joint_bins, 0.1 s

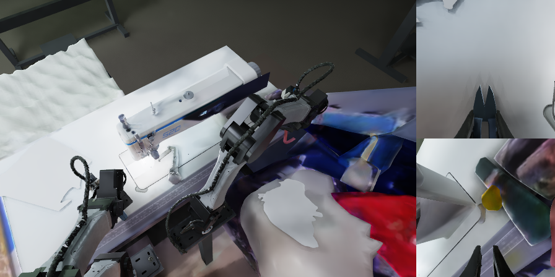R joints -85 117 86 -48 -40 -30, 145 -543 80, 66 -9 -75, -61 -65 -46, 16. L joints -32 62 23 -27 -19 -38, 214 66 31, 49 8 -87, 17 -99 1, 24. Camera -210 -33 862, 45 -30 -84, -58 -81 -2

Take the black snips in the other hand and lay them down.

132 135 133 134 129 128 17 128 132 126 134 128 128 51
